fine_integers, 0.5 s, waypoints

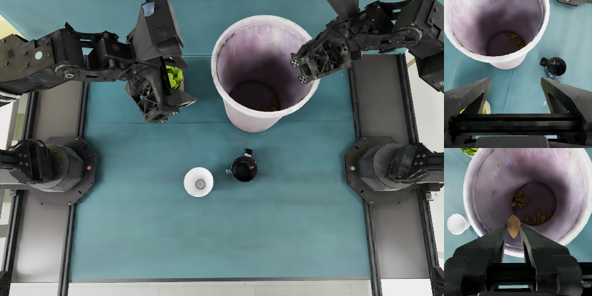R 163 -146 361, 24 46 -86, 65 -73 -21, 14. L 111 64 375, 18 -64 -74, -96 -27 -1, 63. Camera -117 5 848, 22 -1 -98, 0 -100 1
16342,-14599,36067,-25670,-8906,-5461,1372,11072,6406,37530,20590,-15730,7925,6315

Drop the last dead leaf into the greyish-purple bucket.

16525,-14612,36722,-25507,-8734,-5680,0,11068,6405,37528,20596,-15709,7943,6420
